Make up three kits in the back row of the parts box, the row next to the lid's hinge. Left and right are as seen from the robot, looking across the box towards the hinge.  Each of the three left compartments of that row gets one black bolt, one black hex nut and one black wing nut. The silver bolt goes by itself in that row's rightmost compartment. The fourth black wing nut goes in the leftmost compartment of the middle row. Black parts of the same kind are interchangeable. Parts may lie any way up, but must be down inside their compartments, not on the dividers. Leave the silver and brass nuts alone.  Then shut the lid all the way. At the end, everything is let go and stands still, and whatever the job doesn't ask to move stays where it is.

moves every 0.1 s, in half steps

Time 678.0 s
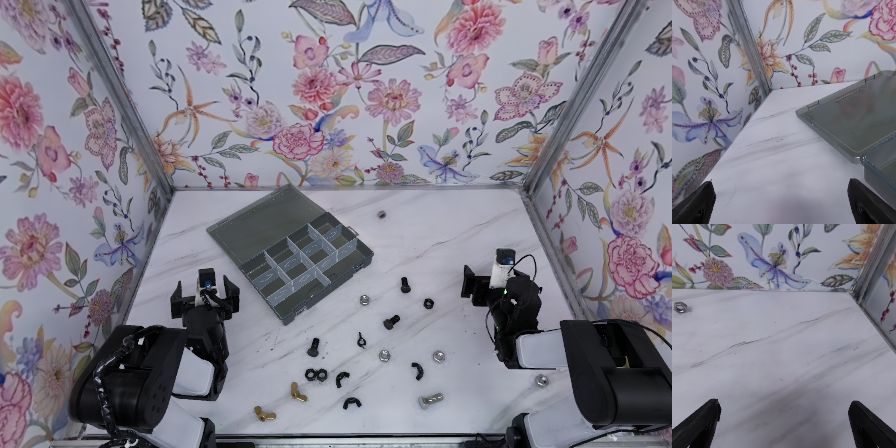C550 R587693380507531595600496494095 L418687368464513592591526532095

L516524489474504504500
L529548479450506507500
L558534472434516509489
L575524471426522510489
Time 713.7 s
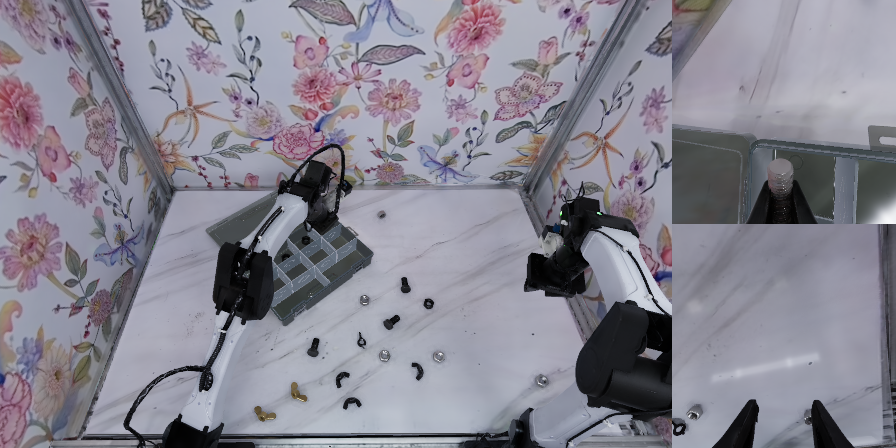C550 R607685357501599513597502475041 L486704427517588545567523430015

hold
hold
L498502501498498501514
L500502500498498501511
L500502500498498501509
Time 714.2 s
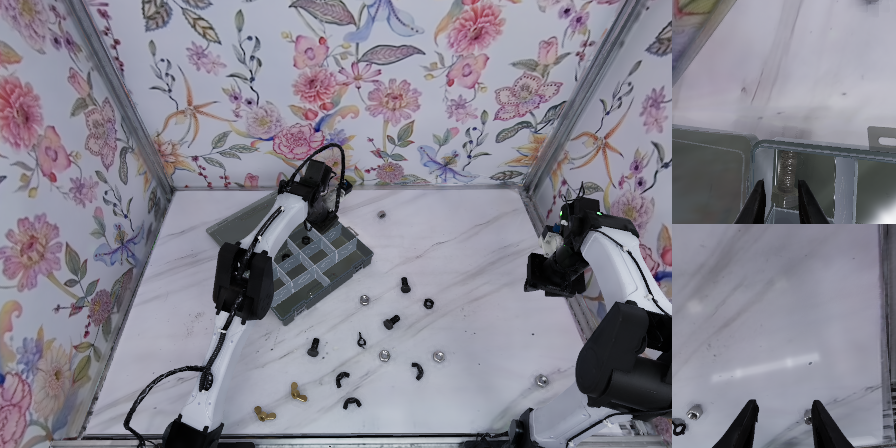C550 R607685357501599513597502475041 L486703427517587546567524430026

L498506499
L496512495
L496514495
L501480502506498498500
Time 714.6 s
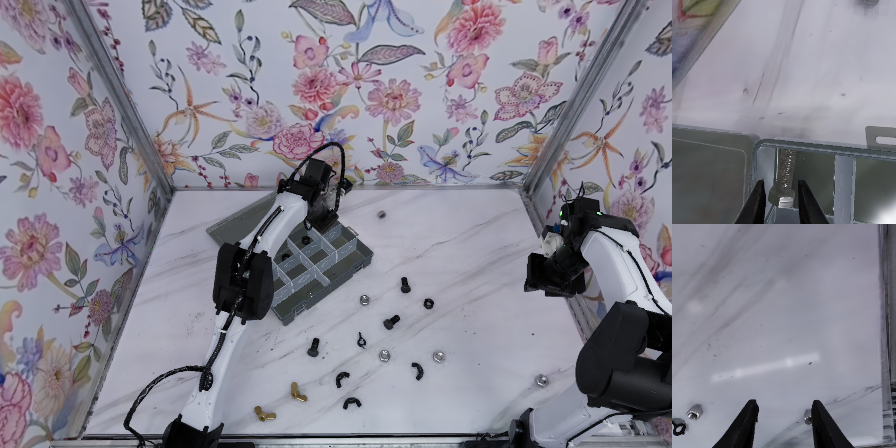C550 R607685357501599513597502475041 L486702427517587546567524430026

L503448510515498493500
L504394493526496488500
L507340475535494483500
L511336426531490485500
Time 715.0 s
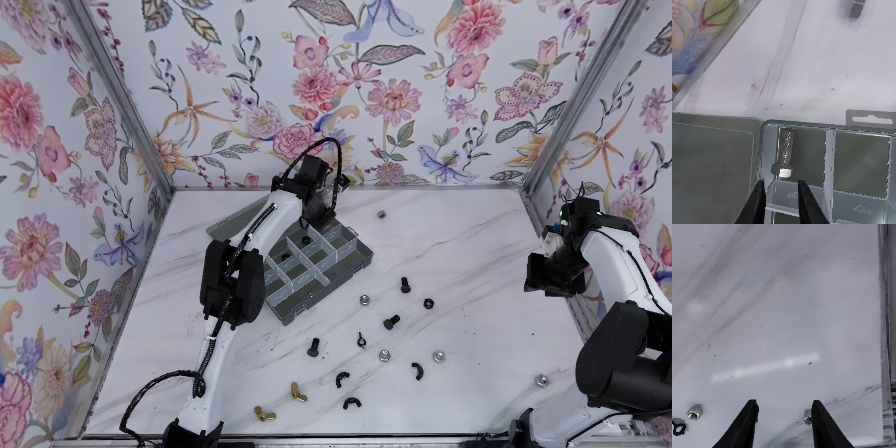C550 R607685357501599513597502475041 L485691422519584551569526432026

L520352394525490484500
L522422349500488494500
L520482329482488501500
L511522319463484509506
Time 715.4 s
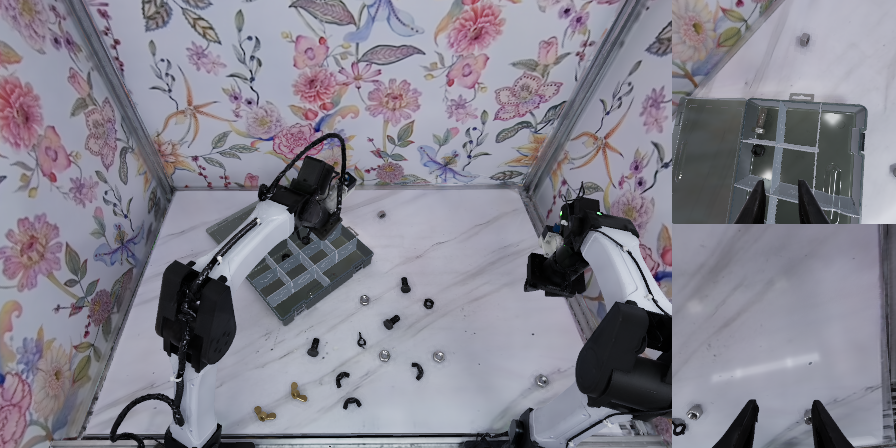C550 R607685357501599513597502475041 L490672397521582554571525434027

L500542306448482515506
L497542307443482519506
L494544306440482522500
L499558315440482522500
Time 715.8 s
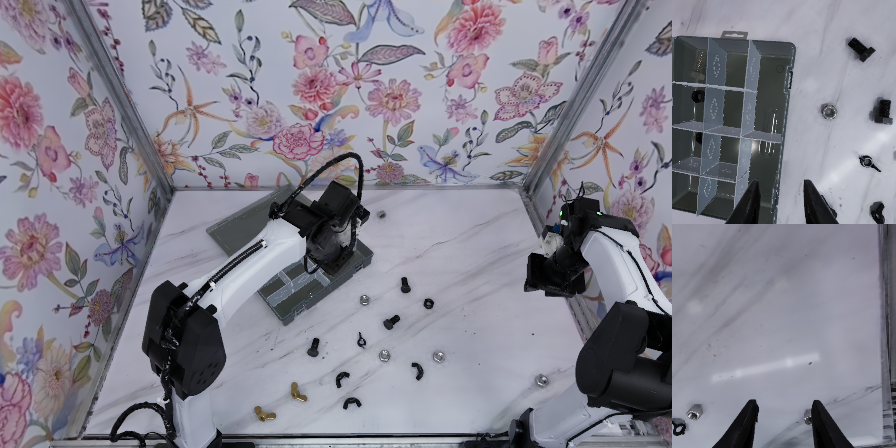C550 R607685357501599513597502475041 L494674370515593534572513432033

L503572322440482522500
L508592331451482517500
L511602336460482512500
L509610341467484510506
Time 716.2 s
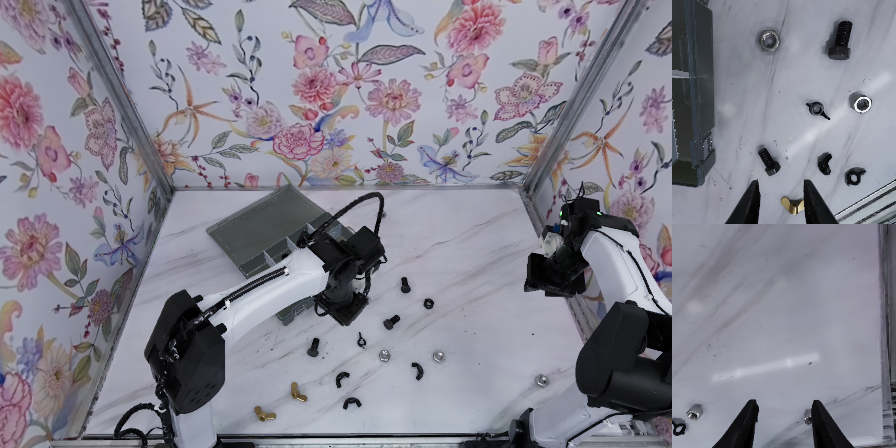C550 R607685357501599513597502475041 L497687343505599512574504433034

L513606354475484506506
L503592384481488506500
L495580407484494509500
L492550446490494507500
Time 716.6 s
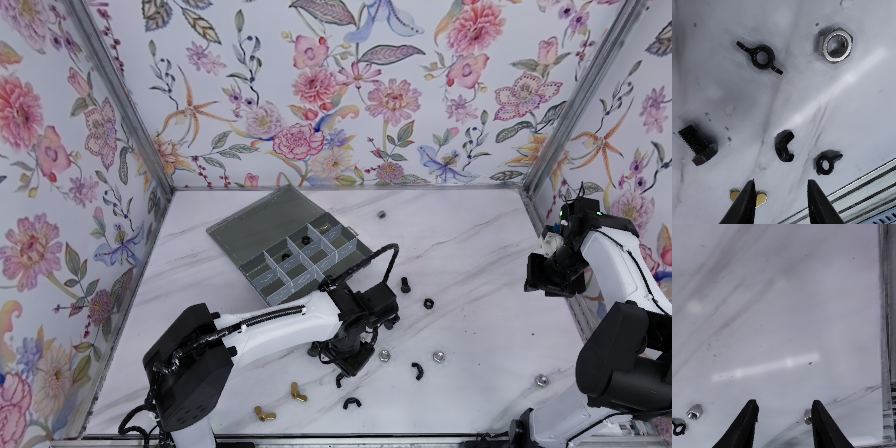C550 R607685357501599513597502475041 L499700325501600503574501433038

L491530471493494504500
L488520487495494504500
L484518488493496506500
L481518485494496508500
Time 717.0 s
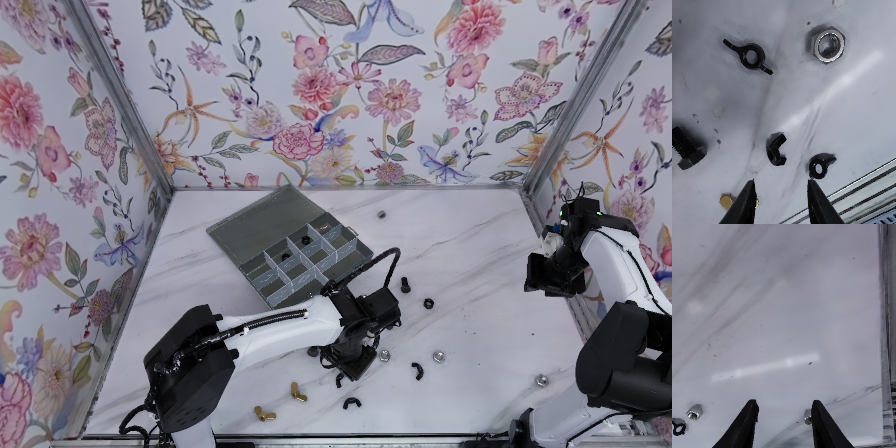C550 R607685357501599513597502475041 L500700324503600503575500434038

L479518485494498508500
L481516487494498508500
L487510491495498506500
L492506494
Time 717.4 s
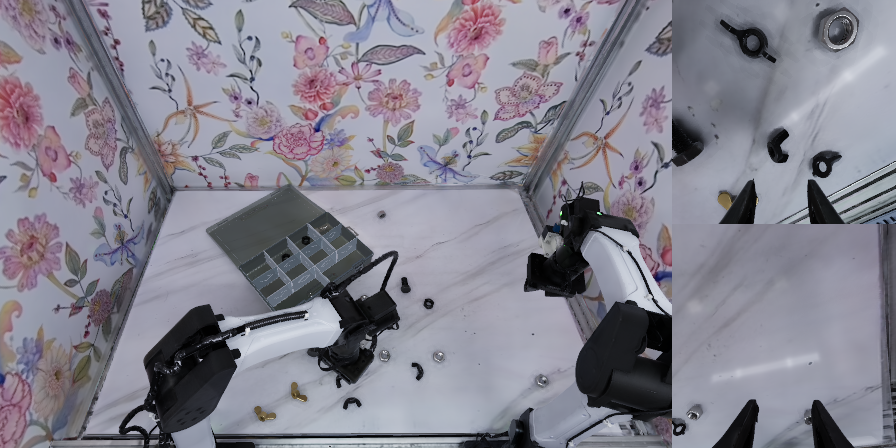C550 R607685357501599513597502475041 L498702323501600501576500435038

L493506496
L493504496
L498502499
hold
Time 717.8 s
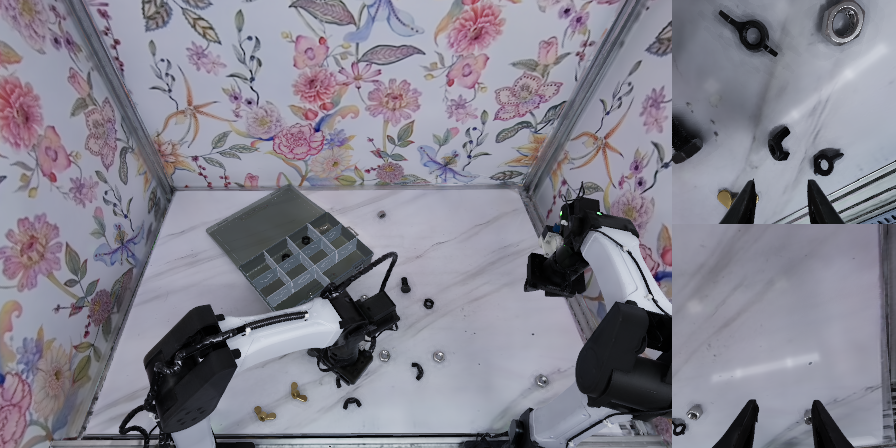C550 R607685357501599513597502475041 L498702322499600500576500435038

hold
hold
hold
L505522509501502498500
L509544516505504494500
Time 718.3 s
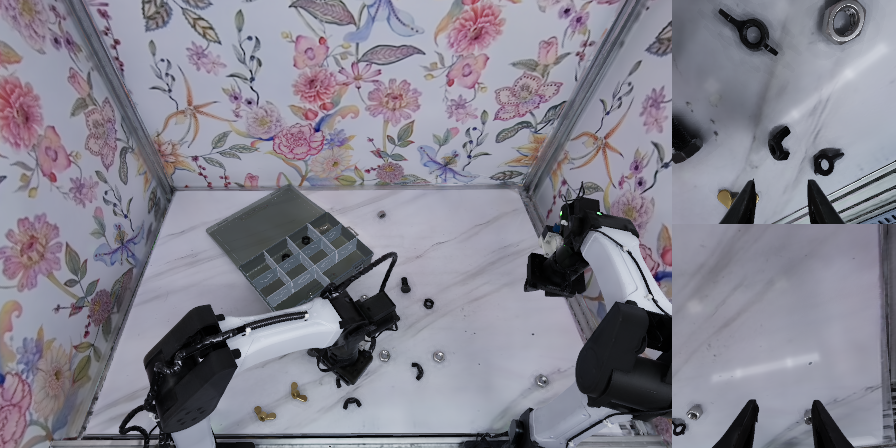C550 R607685357501599513597502475041 L498702322499600500576500435038

L506556513503504497500
L503558510
L505544509501502498500
L505534509
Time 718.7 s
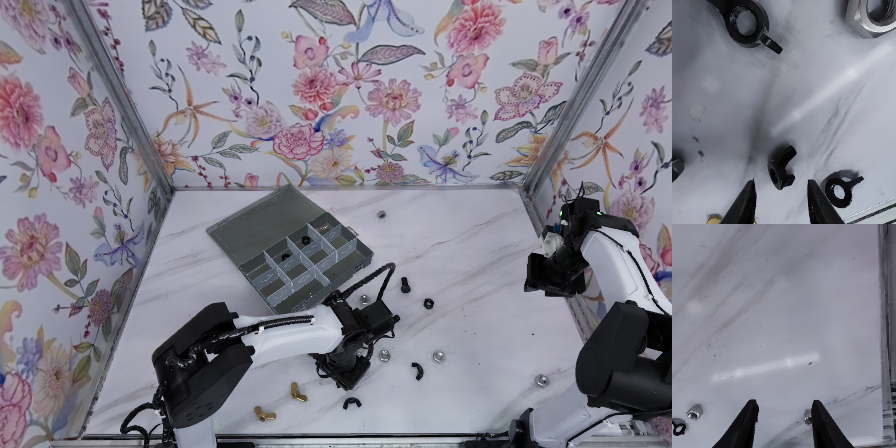C550 R607685357501599513597502475041 L497711322499600500576501435038

L505526509501502498500
L502522506
L502516506
L501512504
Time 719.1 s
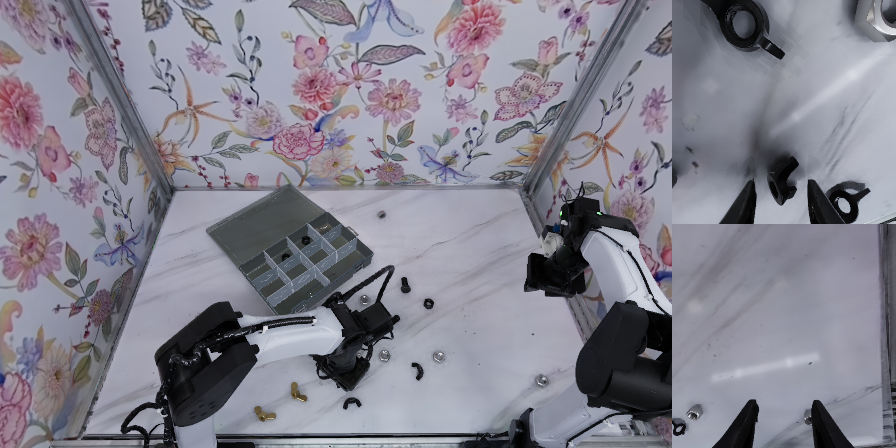C550 R607685357501599513597502475041 L497713322499600500576500435038

L501510504
L501510504
L499510504
L499510504
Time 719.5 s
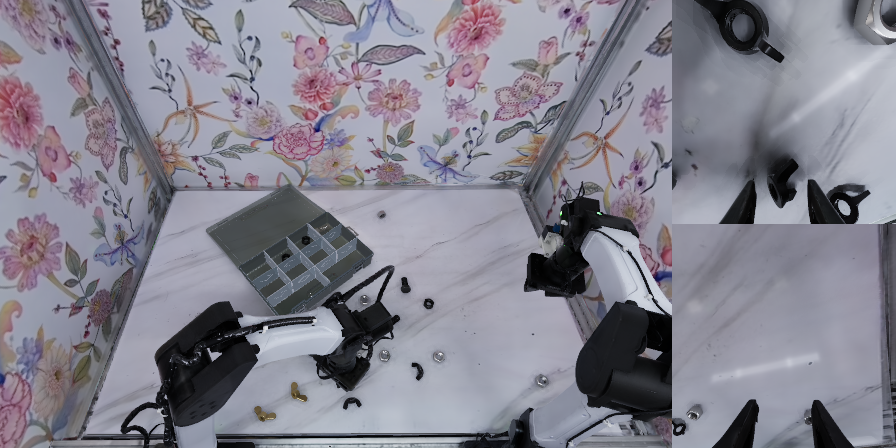C550 R607685357501599513597502475041 L497713322500600500576500435038

L499508502
L501504502
hold
hold
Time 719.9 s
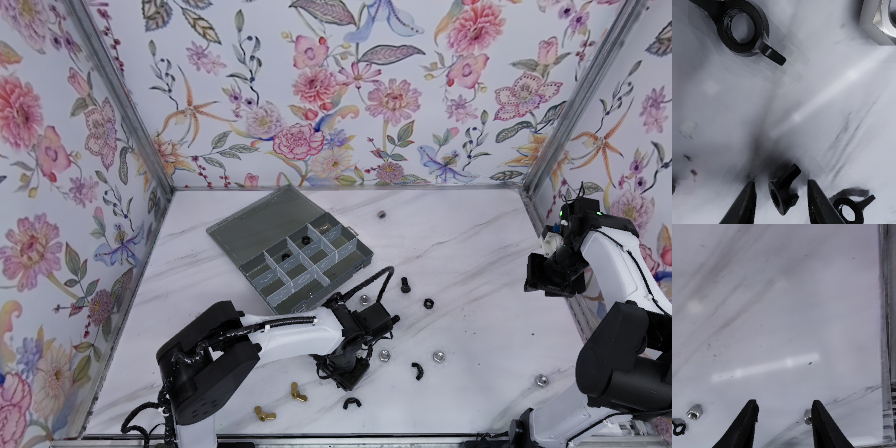C550 R607685357501599513597502475041 L497714323500600500576500435038

hold
hold
L500500500501500502462
L500500500501500502462
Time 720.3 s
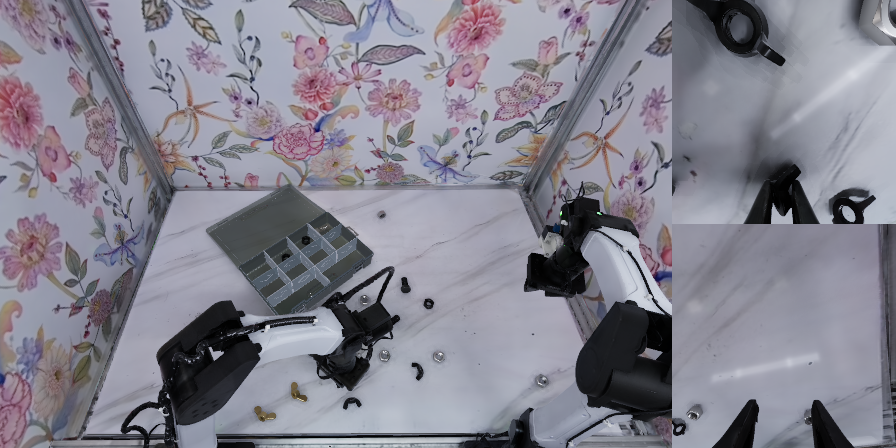C550 R607685357501599513597502475041 L497714323500600500576500435014

L500500500501500502484
L500500500499500502490
L500500500499500502490
L499500498499500502490
L484468490494500508490
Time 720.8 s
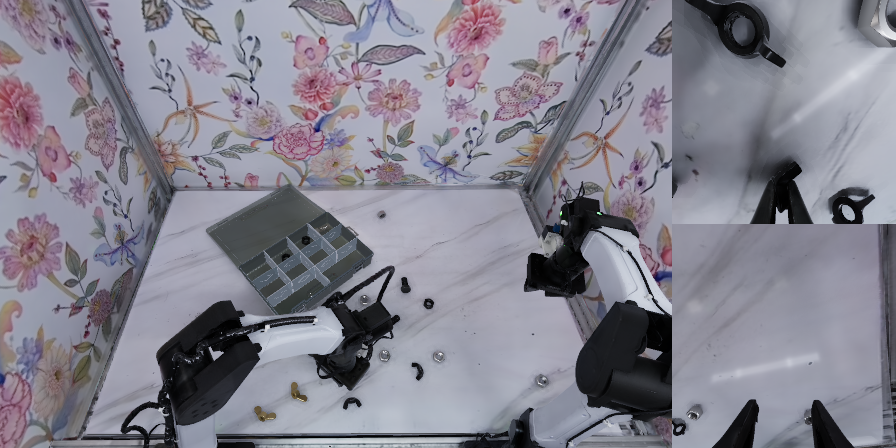C550 R607685357501599513597502475041 L497714323499600500576501435011

L469434480490500516490
L473380487493506512490
L482338497497510505490
L474342547505514494490
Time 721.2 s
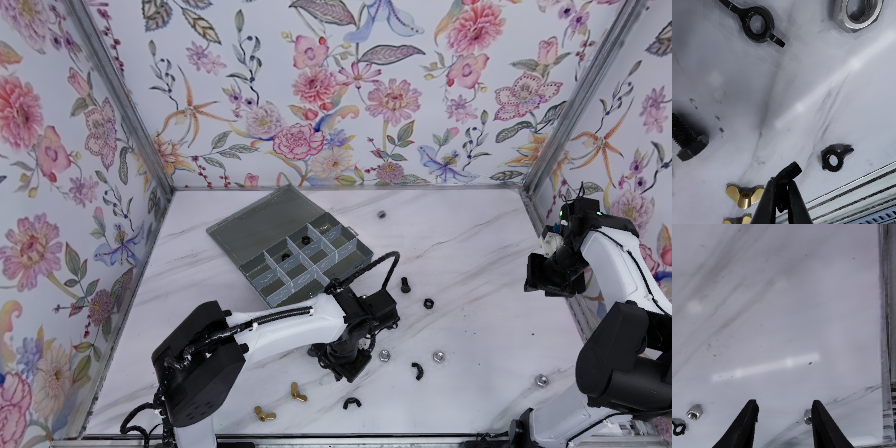C550 R607685357501599513597502475041 L496699324496600498574502432011

L456368590508518491490
L427424624507518496490
L417462635508520500491
L418484637507522502491
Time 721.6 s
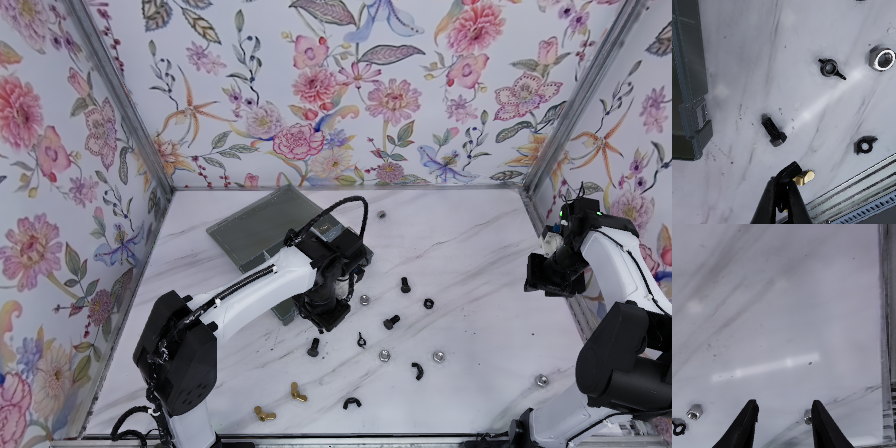C550 R607685357501599513597502475041 L486687344500600501573501431011

L422492638507524502491
L423490642509524502491
L423484642508522500491
L423482640508522500491
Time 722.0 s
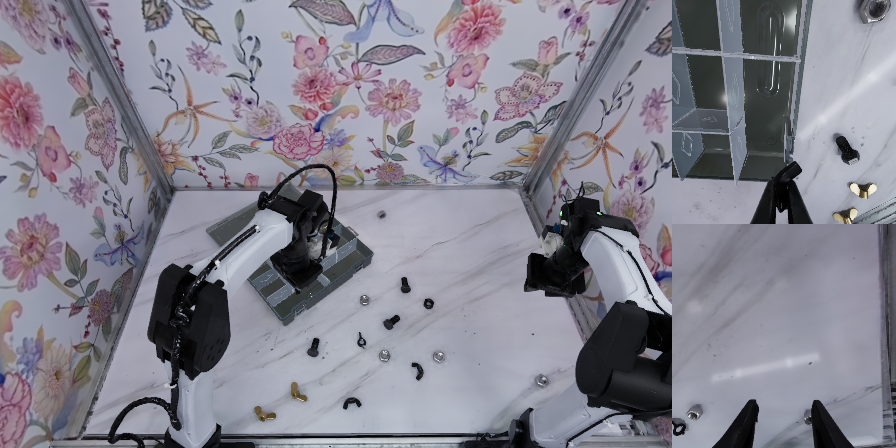C550 R607685357501599513597502475041 L472688368501600503569502428011

L424484636506520500491
L426494637506518500491
L430502642508516500491
L452536606504510501491
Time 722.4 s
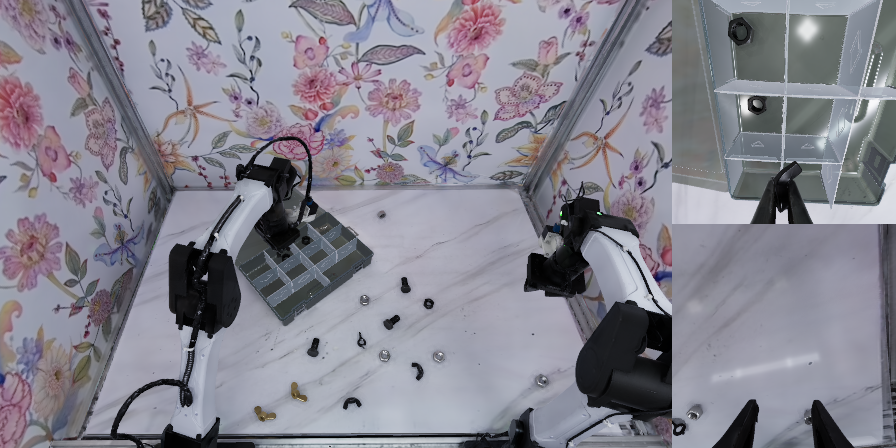C550 R607685357501599513597502475041 L459690394501600508567505426011

L474566566501506502491
L493572519494506502491
L509562510496506501491
L510548505498504501491
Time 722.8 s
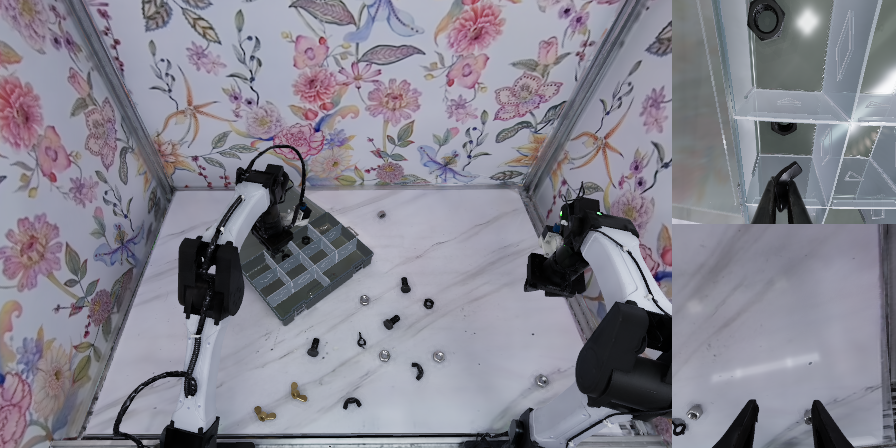C550 R607685357501599513597502475041 L455702398500600503566502425011

L510538505500502500491
L509530503500502500491
L509522502500502500491
L509514502
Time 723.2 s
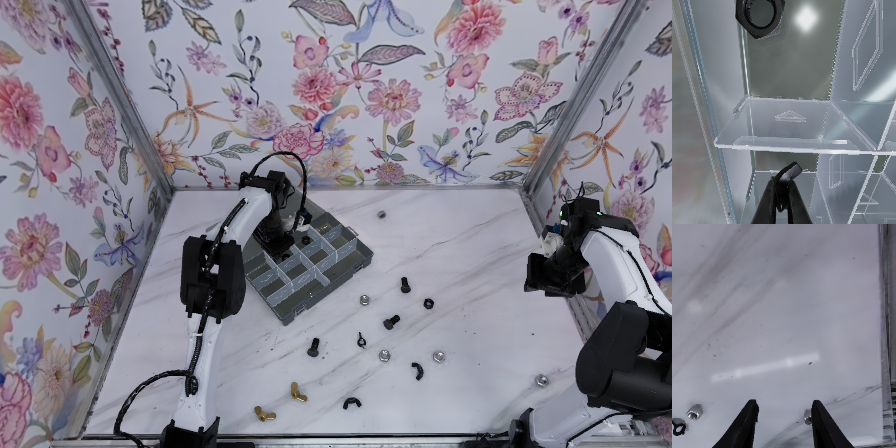C550 R607685357501599513597502475041 L455706398499600501566501425011

L509506502
L509502502
L509502502
L509500502
L508502500
L508500500
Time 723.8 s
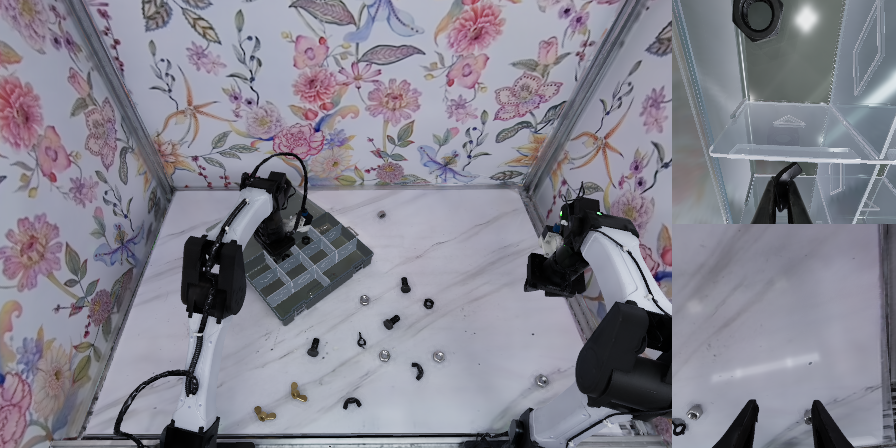C550 R607685357501599513597502475041 L456707398499600501565501424011

L506500498
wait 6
L499496502
hold
L499496502
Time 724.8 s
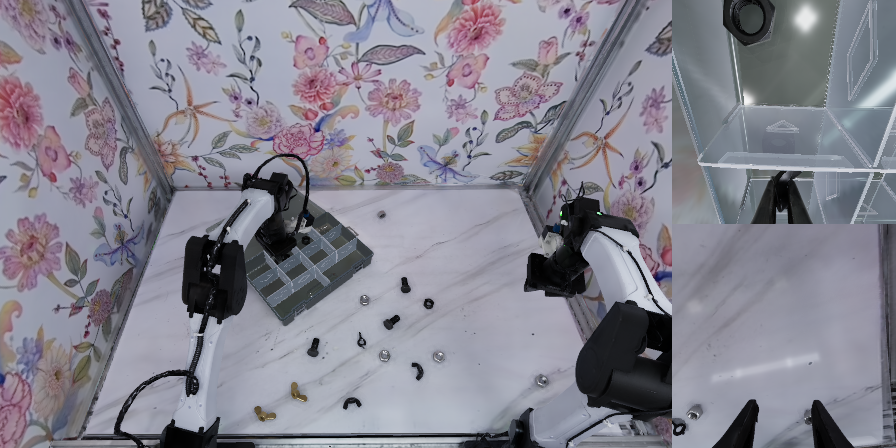C550 R607685357501599513597502475041 L457708398499600501565501424011

L499496502500500500520
L499496502500500500520
L499496502500500500516
L501496502
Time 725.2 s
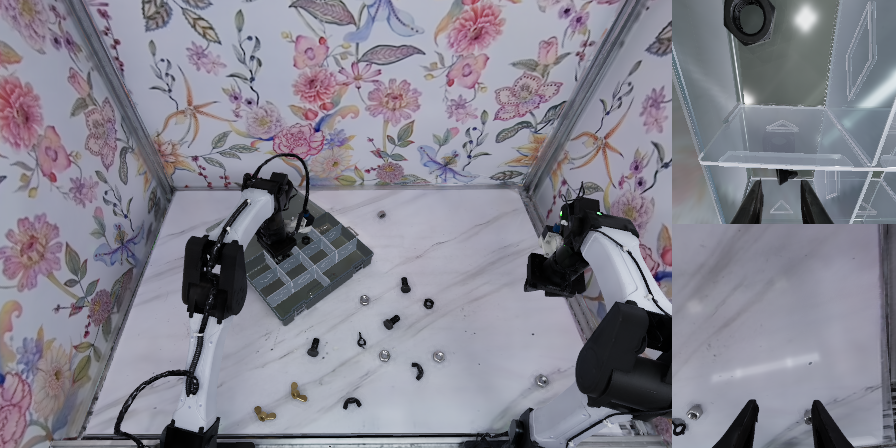C550 R607685357501599513597502475041 L457707398499600502565502424029

hold
hold
L499470496504500499500
L498436492508500500500
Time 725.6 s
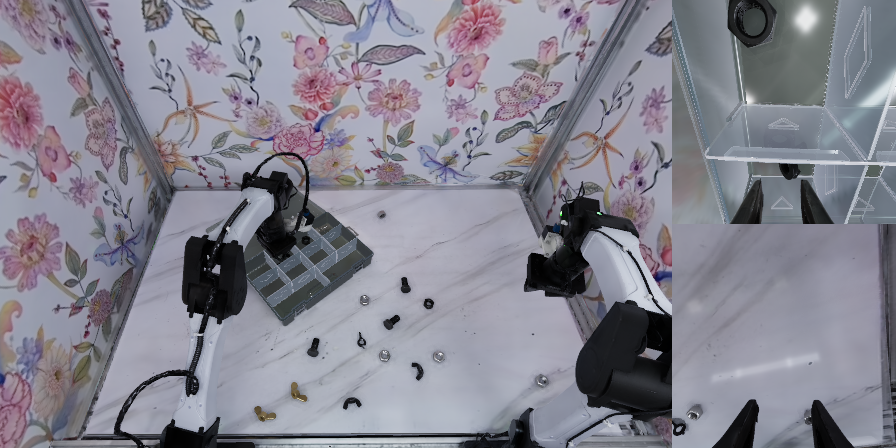C550 R607685357501599513597502475041 L457707398499600501565501424029

L506384479518502497500
L514332471528504496500
L535314437530512495500
L553332405524516497500
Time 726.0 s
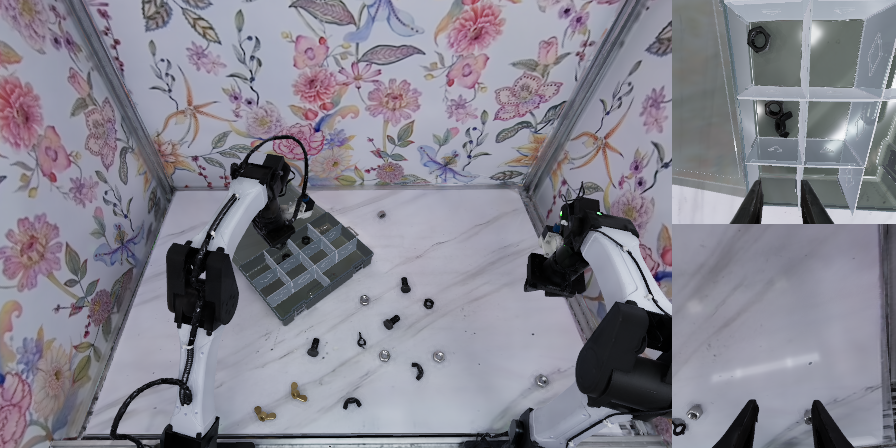C550 R607685357501599513597502475041 L460685393502599513562509422029

L568398365507522502500
L574450349493522506500
L574486342488522508505
L571496347488520508505
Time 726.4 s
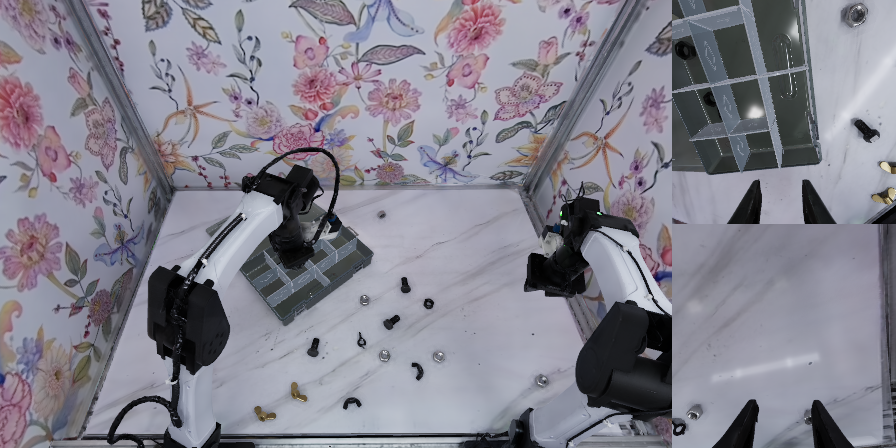C550 R607685357501599513597502475041 L474676369502600509548507412032

L572500351491518505500
L574504357494516502500
L575524361498516499500
L578542364499514496500
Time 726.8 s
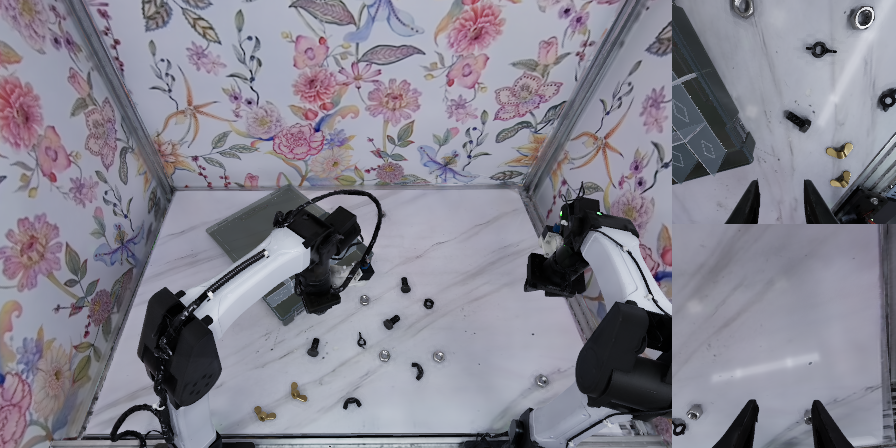C550 R607685357501599513597502475041 L487679344500600503533503406033

L579560372502514493505
L582570382503512491505
L577580387503512491500
L574586392503512489500
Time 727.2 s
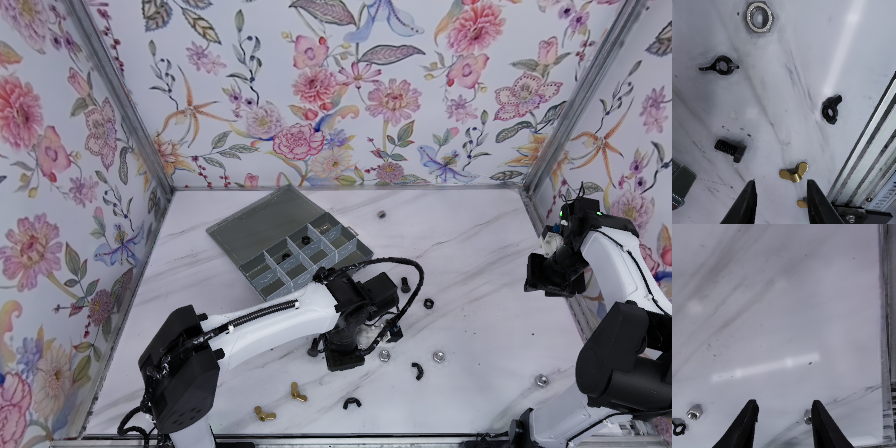C550 R607685357501599513597502475041 L498692322497600501518501402038

L553574411502510493500
L533564428499508496500
L518542463
L506530486
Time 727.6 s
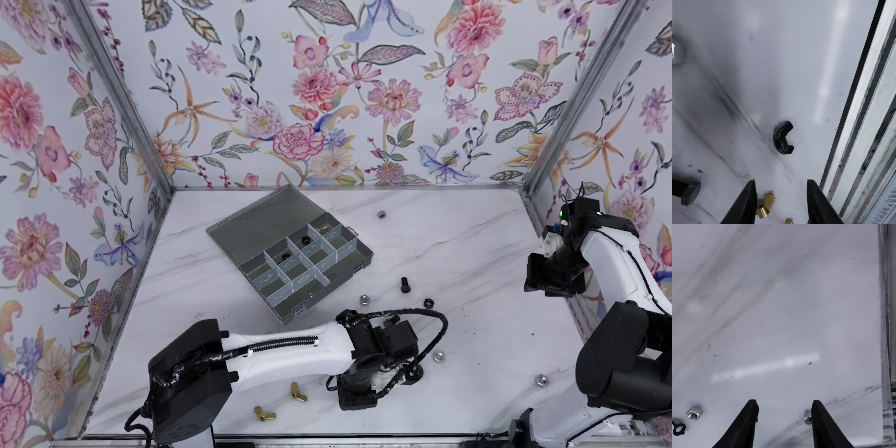C550 R607685357501599513597502475041 L504700310499600501510501400038

L501518498500492500500
L499512498500494500500
L495512497
L495512497
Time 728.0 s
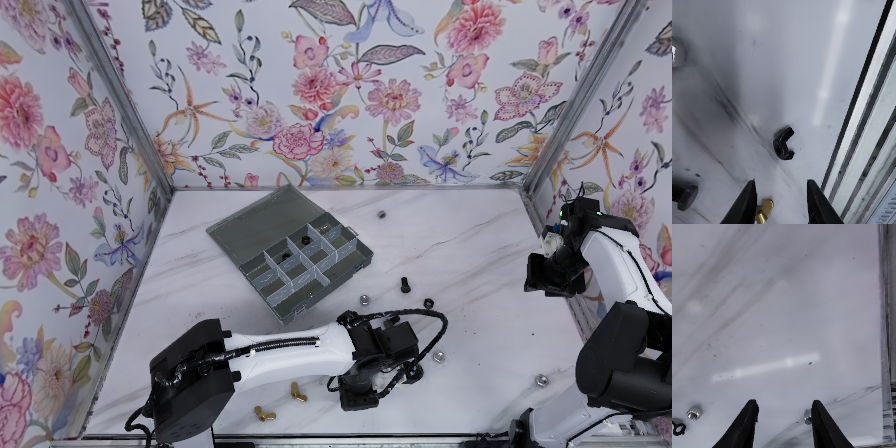C550 R607685357501599513597502475041 L504701310499600501512501401038

L495508497
hold
hold
hold
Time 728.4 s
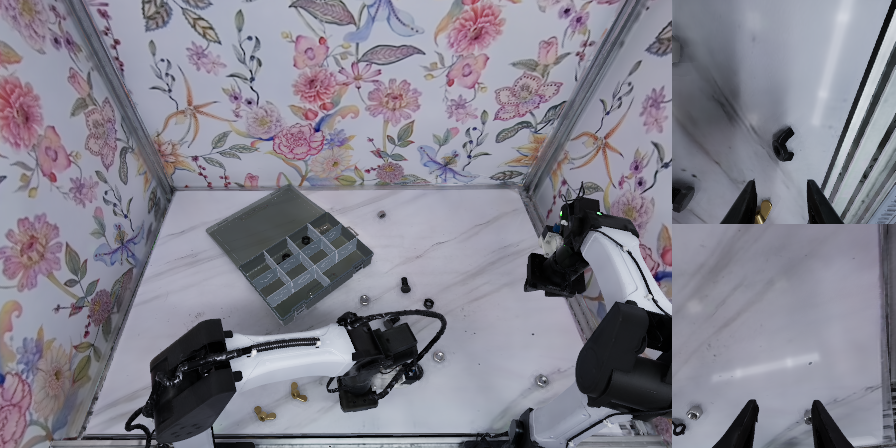C550 R607685357501599513597502475041 L504702310499600501513501401038

hold
L505522503501498498500
L512542507503496495500
L510552505501496496500
L510550505
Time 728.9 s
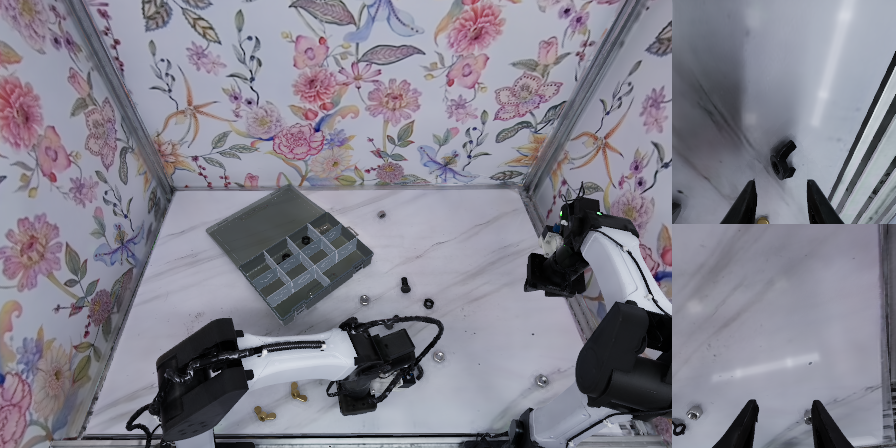C550 R607685357501599513597502475041 L503709310498600501514501401038

L507534504501498496500
L509524502
L507516502501500498500
L502512501
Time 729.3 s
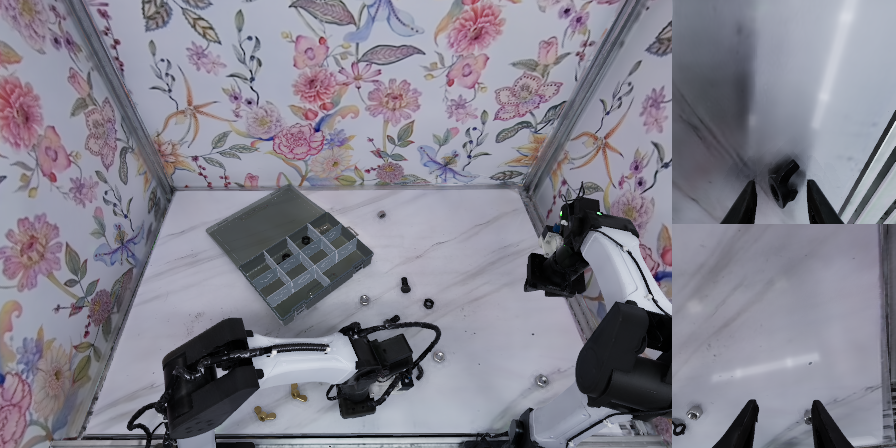C550 R607685357501599513597502475041 L503713310499600501515501401038

L502508501
L501502502
L502500501
hold
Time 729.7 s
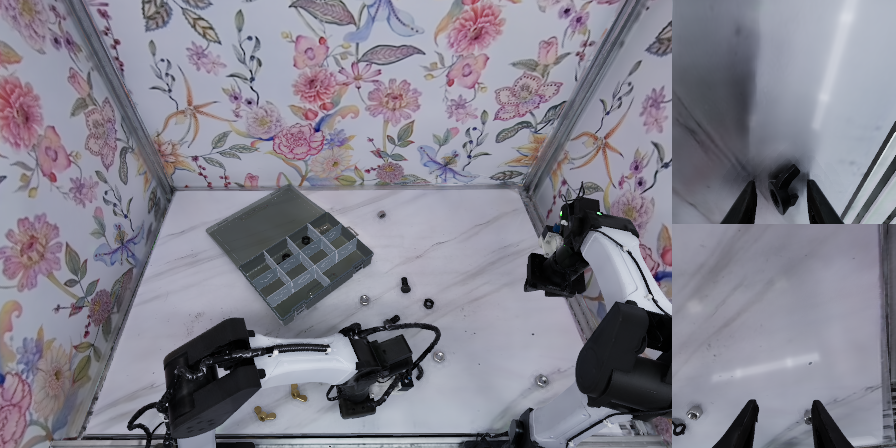C550 R607685357501599513597502475041 L503714310499600501515501401038

hold
L500500500500500500463
L500500500501500502463
L500500500501500502485
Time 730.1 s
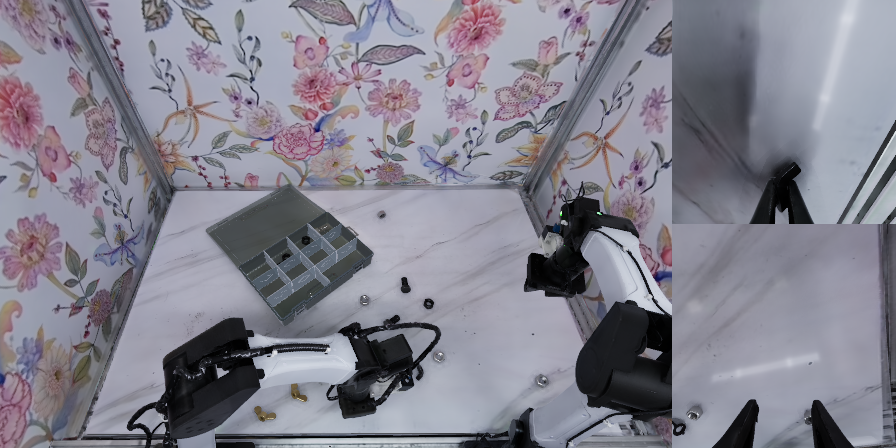C550 R607685357501599513597502475041 L504713311500600501515501401011

L498504499499500502490
L498504501499500502490
L498504499499500502491
L481468493497502509491
L466432489494502516491
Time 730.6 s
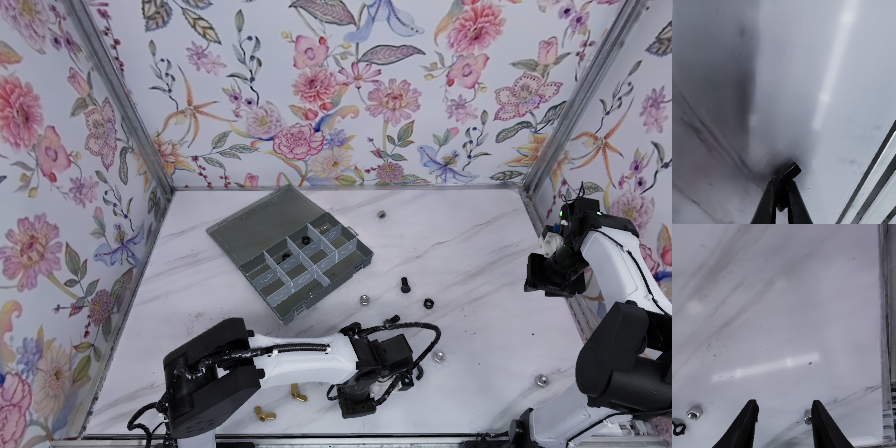C550 R607685357501599513597502475041 L503712310497600501515501401011

L467378510500500513491
L477334534509500502491
L483326584523494487491
L477336624534492480491
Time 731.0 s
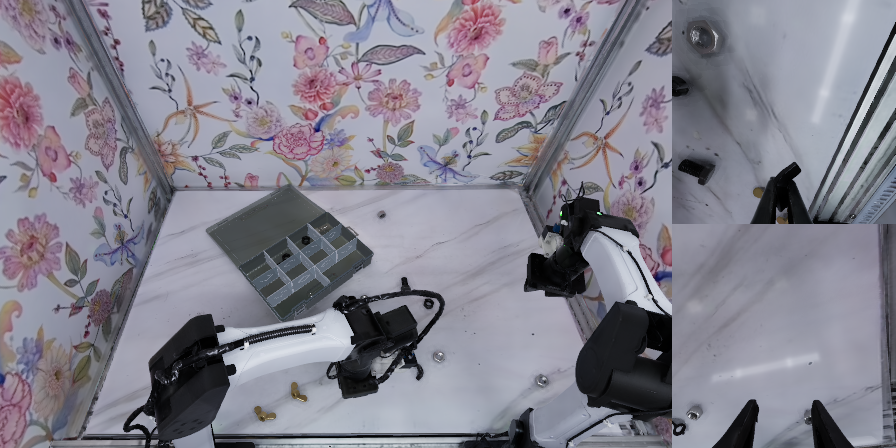C550 R607685357501599513597502475041 L502693317499600503519504402011

L461386656538486480491
L455424672540484480491
L453452679538484480491
L461456683539484478492
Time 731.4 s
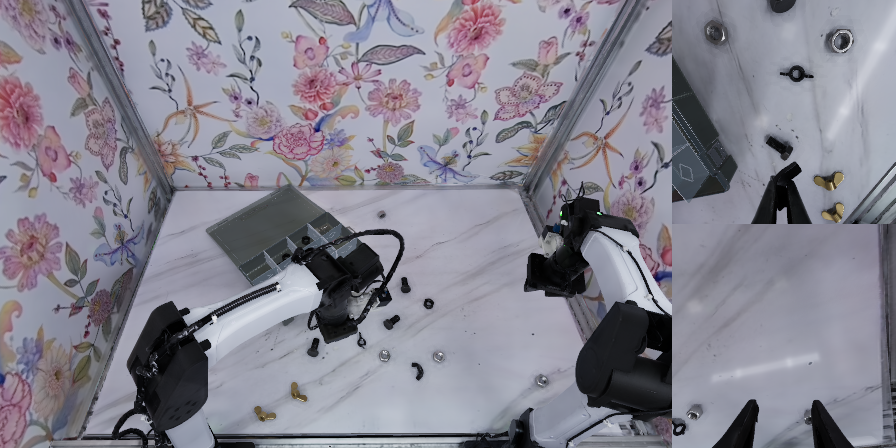C550 R607685357501599513597502475041 L493685342504599516535514407010

L466458686537486476492
L468462687535486479492
L468468685530484481492
L467468681525484480492
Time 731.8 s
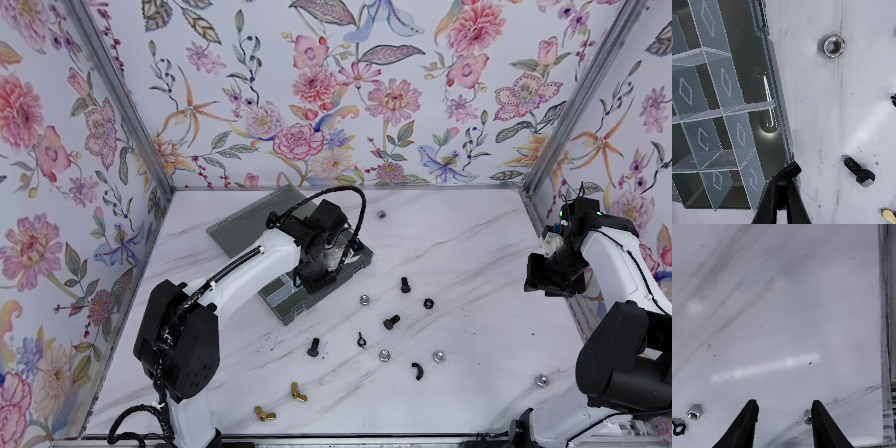C550 R607685357501599513597502475041 L484685366506596526547520414010

L466470679521482481492
L463472678520482482492
L467488662512484486492
L470506645507486488492
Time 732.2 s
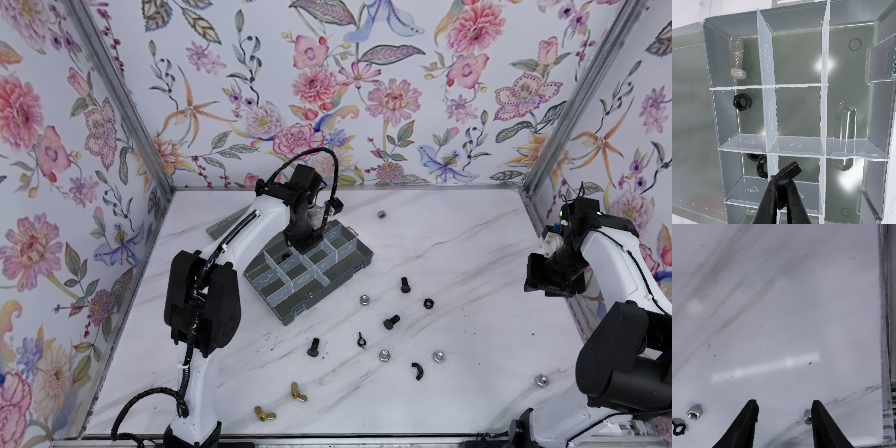C550 R607685357501599513597502475041 L475688398508595532562520424010

L478524607500492492492
L486536577496496495492
L493534546498500499492
L498526534499502498492
